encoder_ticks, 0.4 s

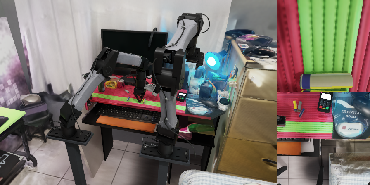R joints -13 77 98 -84 -6 -12, 276 -272 316, 46 1 -89, 1 -100 -1, 92. L joints -33 140 118 -68 0 57, 400 -25 23, 1 0 -100, -100 1 -1, 47. Camera -626 -267 669, 84 21 -50, 24 -97 0
1898,2920,3161,1091,1981,1914,92,1675,3640,3396,1279,2052,2700,47

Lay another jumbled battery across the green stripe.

1898,2920,3161,1091,1981,1914,92,1675,3640,3390,1279,2052,2700,36
